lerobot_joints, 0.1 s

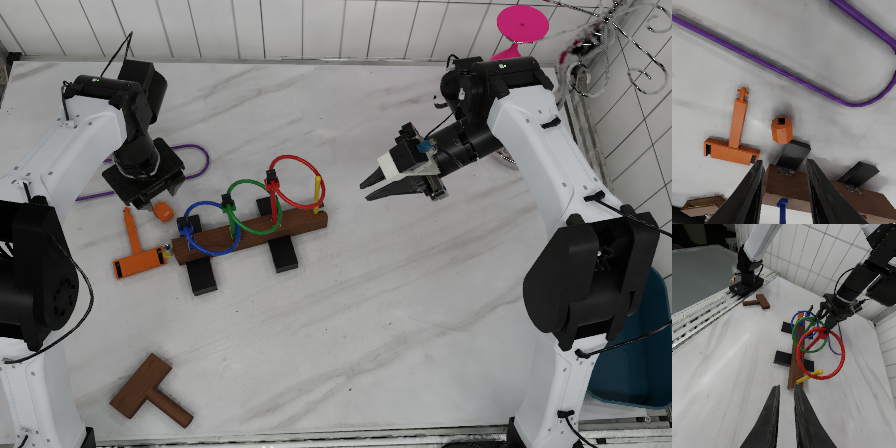R joints 10 122 113 -93 -61 -118, 347 -89 217, -26 84 -47, 89 40 23, 16. L joints -9 124 103 -69 1 -49, 413 236 70, 0 -1 -100, 64 -77 0, 39. Camera 0 11 849, 42 -7 -90, -3 -100 6
{"right_j1.pos": 10.1, "right_j2.pos": 122.1, "right_j3.pos": 113.4, "right_j4.pos": -92.7, "right_j5.pos": -61.1, "right_j6.pos": -118.2, "right_grip.pos": 17, "left_j1.pos": -9.1, "left_j2.pos": 124.4, "left_j3.pos": 103.2, "left_j4.pos": -69.0, "left_j5.pos": 0.5, "left_j6.pos": -49.1, "left_grip.pos": 43}

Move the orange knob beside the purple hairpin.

{"right_j1.pos": 10.1, "right_j2.pos": 122.1, "right_j3.pos": 113.4, "right_j4.pos": -92.7, "right_j5.pos": -61.1, "right_j6.pos": -118.2, "right_grip.pos": 17, "left_j1.pos": -9.1, "left_j2.pos": 124.9, "left_j3.pos": 100.5, "left_j4.pos": -65.8, "left_j5.pos": 0.5, "left_j6.pos": -50.0, "left_grip.pos": 44}
